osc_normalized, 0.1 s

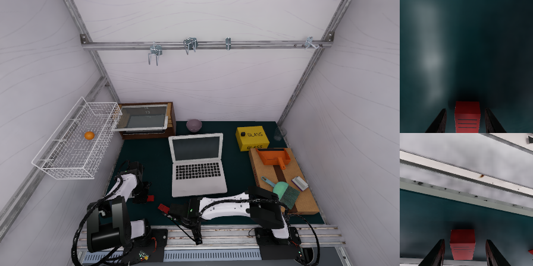R 96 88 24, 27 9 -96, -28 96 2, 45. L 178 344 19, -1 0 -100, 100 6 -1, 43. Camera -134 52 890, 66 0 -75, -1 -100 0

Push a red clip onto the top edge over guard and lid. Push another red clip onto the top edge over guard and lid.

[0.000, -0.003, 0.002, 0.000, 0.000, 0.000, 0.03, 0.001, 0.001, 0.003, 0.000, 0.000, 0.000, 0.05]
